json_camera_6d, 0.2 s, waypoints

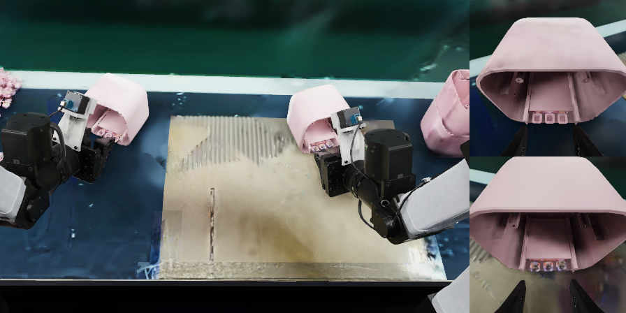R 179 -4 851, -29 -37 88, 95 -25 21, 48. L -250 -34 838, 31 -40 86, 92 36 -16, 48. Camera 733, 5 -53 -84
{"right": {"position": [0.179, -0.004, 0.851], "rotation": [-0.140, -0.895, -0.423, 0.947, -0.246, 0.207], "gripper": 0.048}, "left": {"position": [-0.250, -0.034, 0.838], "rotation": [0.245, -0.841, -0.482, 0.919, 0.360, -0.161], "gripper": 0.048}}

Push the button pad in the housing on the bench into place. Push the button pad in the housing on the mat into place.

{"right": {"position": [0.180, -0.013, 0.840], "rotation": [-0.420, -0.736, -0.531, 0.860, -0.509, 0.025], "gripper": 0.048}, "left": {"position": [-0.250, -0.033, 0.832], "rotation": [0.526, -0.678, -0.514, 0.796, 0.605, 0.016], "gripper": 0.048}}
